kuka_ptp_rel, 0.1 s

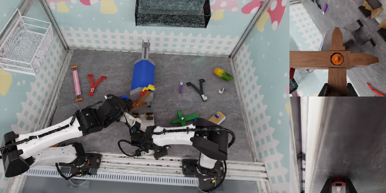R joints 76 100 54 -59 9 -30, 77 -98 15, 9 -27 -96, 95 31 0, 19. L joints -56 60 47 -24 -21 94, 228 70 209, 71 -42 -57, -31 55 -78, 24. Camera -145 -12 944, 49 2 -87, 6 -100 1

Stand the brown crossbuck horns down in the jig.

R: PTP_REL {A1 -0.68, A2 -1.70, A3 -0.55, A4 0.04, A5 -0.54, A6 -0.06}
R: GRIP(0.0)
L: GRIP(0.0)
